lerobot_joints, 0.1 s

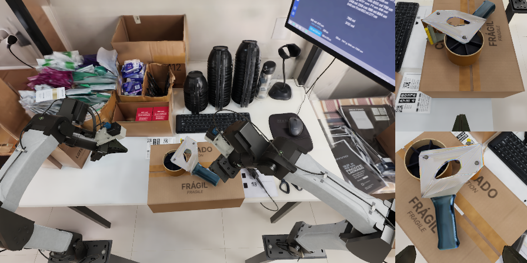R joints 50 77 82 -58 0 0, 226 -118 266, 39 45 -80, 76 -65 0, 83. L joints -12 87 85 -72 47 68, 273 197 259, 2 -76 -65, -100 -5 2, 0. Camera -96 -46 911, 55 0 -83, -3 -100 -1
{"right_j1.pos": 49.6, "right_j2.pos": 77.5, "right_j3.pos": 81.6, "right_j4.pos": -57.8, "right_j5.pos": 0.3, "right_j6.pos": 0.0, "right_grip.pos": 90, "left_j1.pos": -12.1, "left_j2.pos": 87.3, "left_j3.pos": 85.3, "left_j4.pos": -72.4, "left_j5.pos": 47.3, "left_j6.pos": 68.0, "left_grip.pos": 0}

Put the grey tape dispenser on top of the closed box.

{"right_j1.pos": 49.6, "right_j2.pos": 77.4, "right_j3.pos": 81.6, "right_j4.pos": -57.8, "right_j5.pos": 0.3, "right_j6.pos": 0.0, "right_grip.pos": 91, "left_j1.pos": -12.1, "left_j2.pos": 87.3, "left_j3.pos": 85.3, "left_j4.pos": -72.4, "left_j5.pos": 47.3, "left_j6.pos": 68.0, "left_grip.pos": 0}
